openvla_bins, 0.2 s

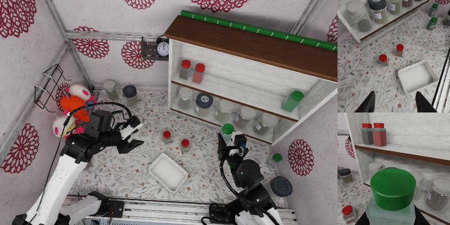R 230 93 724, -14 -79 60, 99 -11 9, 46. L -125 99 728, 68 5 73, 46 75 -48, 57. Camera 982, 1 -57 -82

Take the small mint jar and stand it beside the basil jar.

146 119 119 127 137 141 75 111 131 133 129 121 113 159
